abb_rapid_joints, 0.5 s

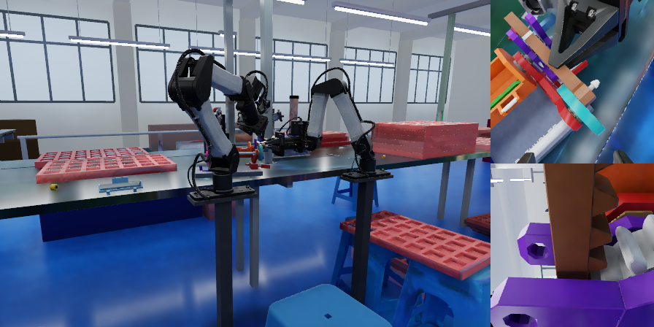R joints 34 117 34 82 -53 90, 259 26 127, 5 100 0, 0 0 -100, 9. L joints -54 50 40 -32 -8 12, 182 95 180, 53 -51 -68, -81 -53 -24, 47. Camera -882 649 288, 89 -42 -18, -43 -90 0
T_ROB_R: MoveAbsJ [33.9,116.5,33.8,82.3,-53.5,89.7], vmax, fine, tool0;
T_ROB_R: g_MoveTo 8.8;
T_ROB_L: MoveAbsJ [-54.4,50.4,39.9,-32.3,-7.6,11.6], vmax, fine, tool0;
T_ROB_L: g_MoveTo 47.4;

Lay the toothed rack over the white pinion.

T_ROB_R: MoveAbsJ [34.1,116.3,32.8,82.7,-52.3,90.2], vmax, fine, tool0;
T_ROB_R: g_MoveTo 22.1;
T_ROB_L: g_MoveTo 48.2;
